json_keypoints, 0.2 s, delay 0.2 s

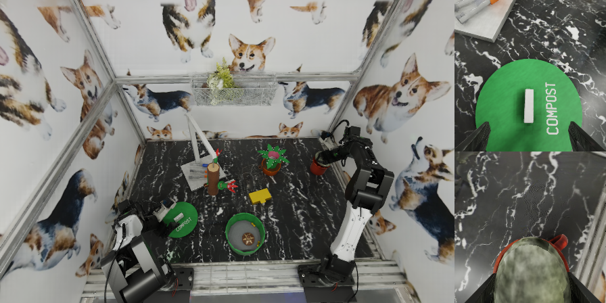R 505 -442 105, 44 19 -88, 36 -93 -2, 69. L 218 313 69, 47 -51 -71, -73 -68 0, 83. Camera -129 70 893, 66 -1 -75, -2 -100 -1
{"right": {"points": [451.3, -464.5, 209.8, 488.4, -400.3, 105.4, 520.9, -483.5, 104.0]}, "left": {"points": [161.2, 374.6, 154.5, 180.4, 277.8, 68.9, 255.9, 347.9, 68.6]}}

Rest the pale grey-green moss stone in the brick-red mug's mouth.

{"right": {"points": [452.2, -464.0, 206.8, 488.5, -402.6, 101.7, 518.7, -480.3, 99.8]}, "left": {"points": [161.2, 374.6, 154.5, 180.3, 277.8, 69.0, 255.6, 347.6, 68.6]}}
